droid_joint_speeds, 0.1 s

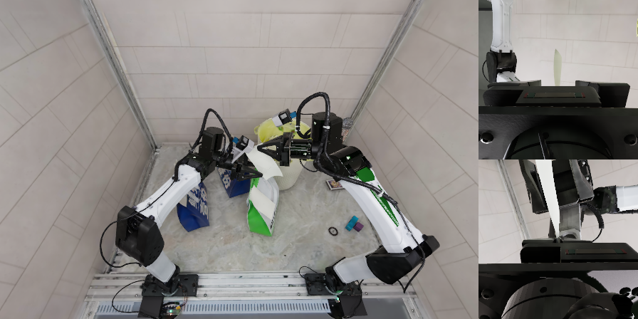R joints 26 83 101 -36 -45 3, 293 -20 465, 27 94 -23, -90 33 28, 0. L joints -27 93 85 -16 73 19, 277 -21 378, -22 -97 -12, 97 -22 -6, 43. Camera -131 56 899, 65 -1 -76, -1 -100 1

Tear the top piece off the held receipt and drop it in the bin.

[0.01, 0.00, 0.00, 0.00, 0.00, 0.00, 1.00, 0.00, 0.00, 0.01, -0.03, 0.02, 0.05, 1.00]
